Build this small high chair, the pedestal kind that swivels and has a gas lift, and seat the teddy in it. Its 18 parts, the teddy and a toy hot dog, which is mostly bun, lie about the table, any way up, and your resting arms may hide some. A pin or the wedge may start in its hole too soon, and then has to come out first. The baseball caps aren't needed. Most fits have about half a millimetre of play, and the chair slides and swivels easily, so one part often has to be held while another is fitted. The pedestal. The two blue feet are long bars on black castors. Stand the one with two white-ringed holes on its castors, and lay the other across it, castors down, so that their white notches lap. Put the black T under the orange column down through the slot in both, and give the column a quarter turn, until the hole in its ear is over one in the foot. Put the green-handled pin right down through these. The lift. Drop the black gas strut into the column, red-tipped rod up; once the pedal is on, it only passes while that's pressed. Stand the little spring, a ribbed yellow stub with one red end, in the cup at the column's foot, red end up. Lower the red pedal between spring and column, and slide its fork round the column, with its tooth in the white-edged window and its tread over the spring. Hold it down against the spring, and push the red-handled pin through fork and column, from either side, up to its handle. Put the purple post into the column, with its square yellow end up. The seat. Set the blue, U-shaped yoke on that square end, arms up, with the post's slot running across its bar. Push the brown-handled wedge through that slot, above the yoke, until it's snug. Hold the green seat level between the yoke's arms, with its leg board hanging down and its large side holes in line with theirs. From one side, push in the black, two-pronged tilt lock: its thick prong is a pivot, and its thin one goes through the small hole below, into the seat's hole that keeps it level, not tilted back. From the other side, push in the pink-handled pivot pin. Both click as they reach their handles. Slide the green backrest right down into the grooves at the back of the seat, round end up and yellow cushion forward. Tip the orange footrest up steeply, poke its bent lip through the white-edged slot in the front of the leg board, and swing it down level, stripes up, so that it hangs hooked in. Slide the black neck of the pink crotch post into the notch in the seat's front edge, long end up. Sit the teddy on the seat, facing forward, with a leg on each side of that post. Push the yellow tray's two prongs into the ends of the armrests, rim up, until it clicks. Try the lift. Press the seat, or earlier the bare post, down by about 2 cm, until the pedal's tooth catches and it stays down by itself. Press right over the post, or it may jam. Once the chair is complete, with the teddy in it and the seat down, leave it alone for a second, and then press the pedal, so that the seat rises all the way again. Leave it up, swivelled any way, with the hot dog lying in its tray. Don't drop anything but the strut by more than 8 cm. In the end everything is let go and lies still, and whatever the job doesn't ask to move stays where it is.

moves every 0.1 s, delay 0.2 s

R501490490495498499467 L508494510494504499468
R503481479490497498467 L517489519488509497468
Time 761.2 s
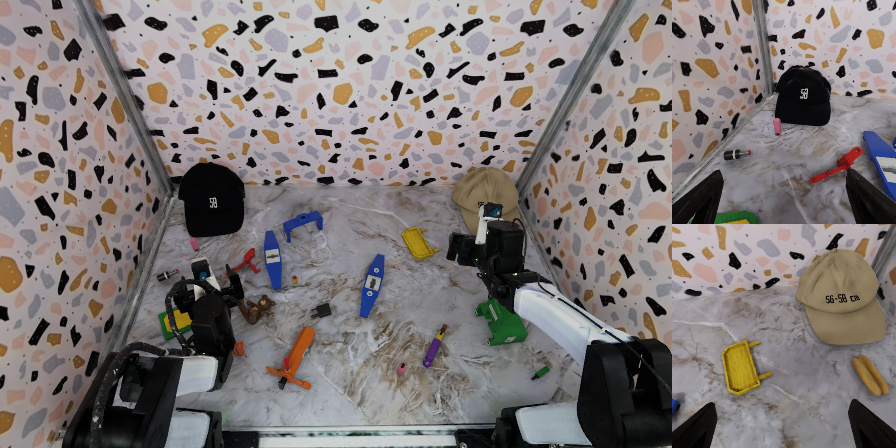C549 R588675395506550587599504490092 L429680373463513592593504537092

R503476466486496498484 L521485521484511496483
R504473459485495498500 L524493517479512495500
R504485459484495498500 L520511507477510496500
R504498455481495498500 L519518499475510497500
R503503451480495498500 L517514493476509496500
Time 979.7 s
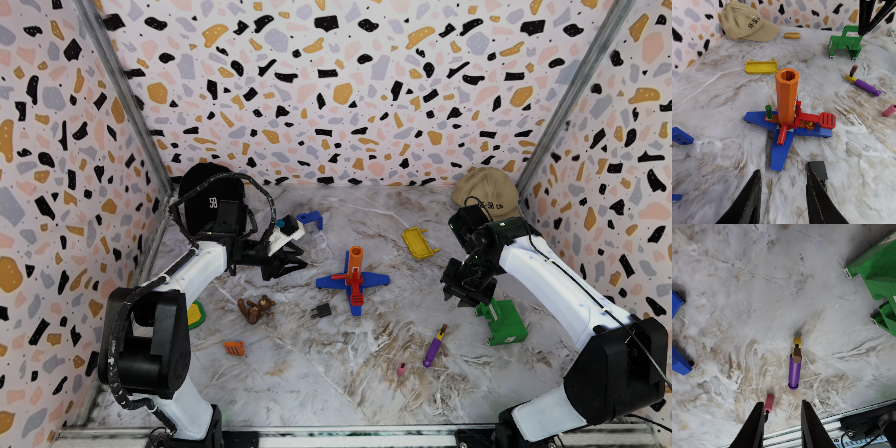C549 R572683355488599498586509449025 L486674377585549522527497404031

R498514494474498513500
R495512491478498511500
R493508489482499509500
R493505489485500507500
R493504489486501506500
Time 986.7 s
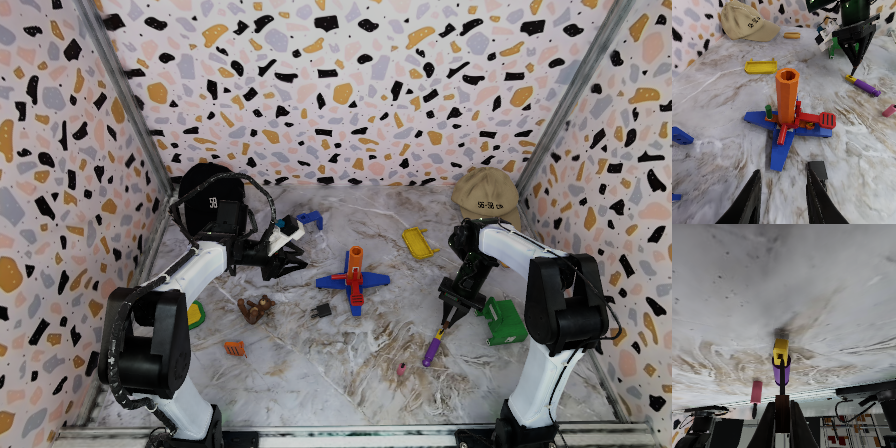C549 R569702348473588460584501446009 L486674377585549522527497404031

hold
hold
hold
hold
hold
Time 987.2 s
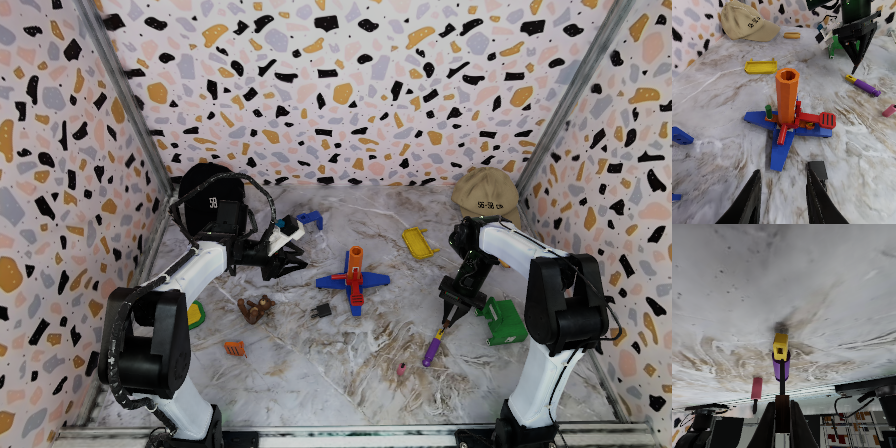C549 R569700348473588461585502447009 L486674377585549522527497404031

R500489501504499500492
R500476502509499500492
R501471507516497498492
R502472511522496497492
R503483514523494494492
R502495519524493492492
R502506524524493490492
R502512528524493489492
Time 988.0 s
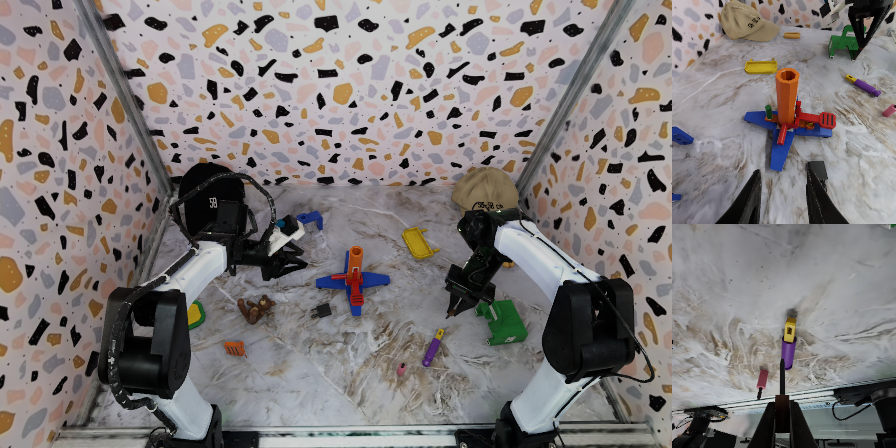C549 R570689351477596482587512453009 L486674377585549522527497404031

R501514534526494488492
R500514538527494488492
R498514542528495488492
R497513545529496488492
R494512546530496488492
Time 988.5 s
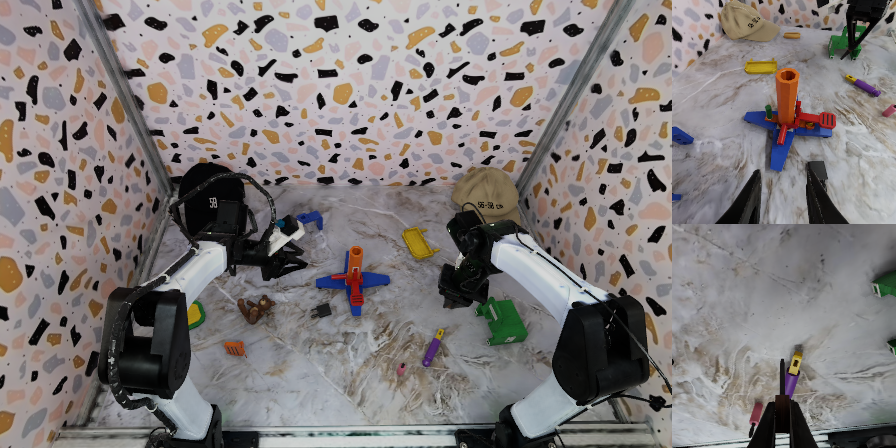C549 R570693358491599504593510465009 L486674377585549522527497404031

R493511547531497488492
R491508547532498489492
R490506548533499490492
R488504547534500490492
R486502545535501491492
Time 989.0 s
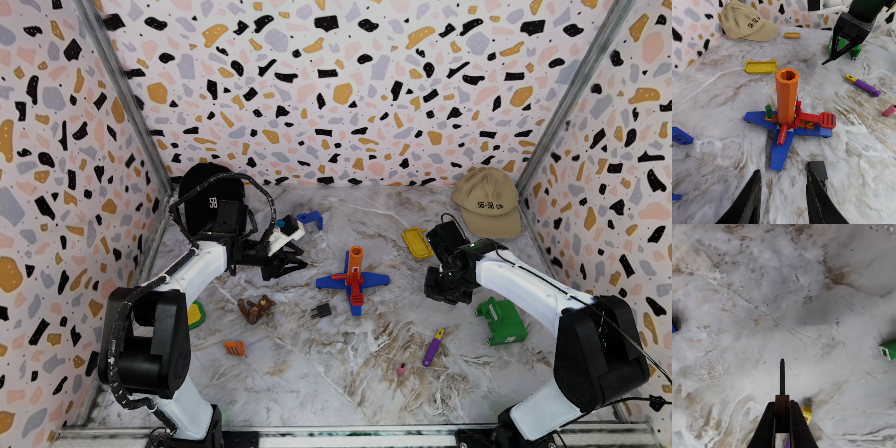C549 R567700369506594533597502477009 L486674377585549522527497404031

R485501541535502492492
R485501538535503492492
R485500534535505493492
R485501529535506494492
R487500522535507496492
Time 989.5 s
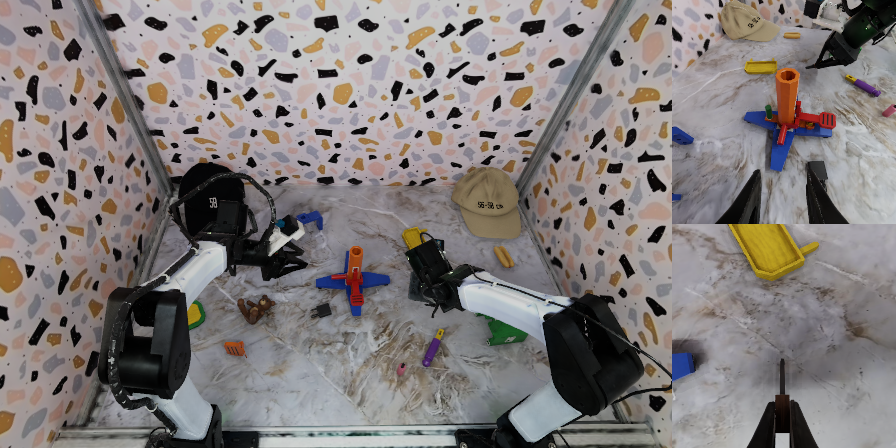C549 R562703377514579559598496481009 L486674377585549522527497404031

R489499516536508498492
R491498512531508500492
R493497510526507503492
R495494510521506505492
R497495507517505505492
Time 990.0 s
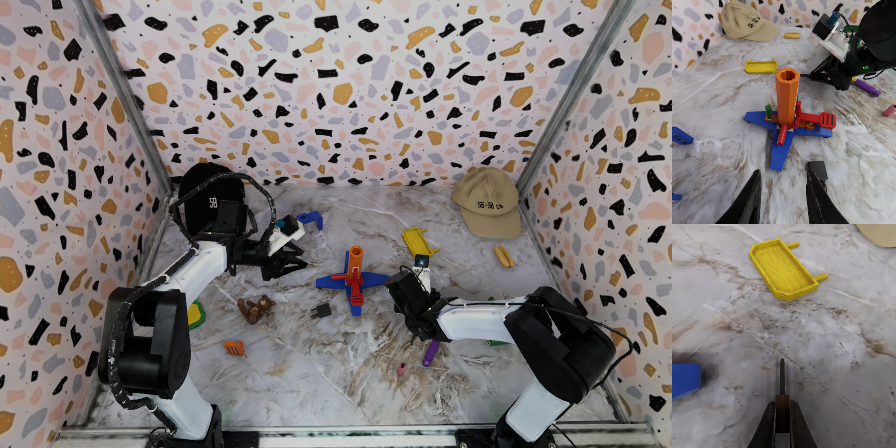C549 R557708379521559578598492480009 L486674377585549522527497404031

R497498504514505505492
R497501502512504504492
R498503500511504504492
R499503500510503503492
R500501501509503503492
